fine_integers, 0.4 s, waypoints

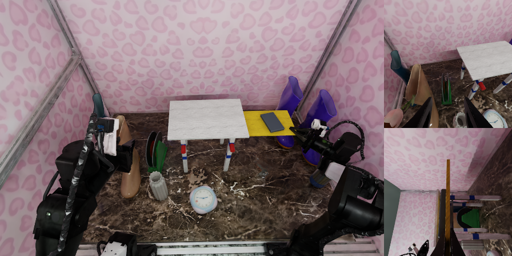R 390 -343 251, 70 72 0, 0 1 -100, 5. L 229 255 416, 92 -19 -34, -21 -98 0, 44. Camera -119 55 892, 64 1 -77, -1 -100 -2
38976,-34278,25067,-14803,6037,-5974,491,22906,25538,41646,24706,-2625,17271,4371

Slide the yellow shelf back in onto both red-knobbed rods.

39232,-21979,24779,-14783,6205,-6075,0,22907,25541,41650,24708,-2649,17294,4404
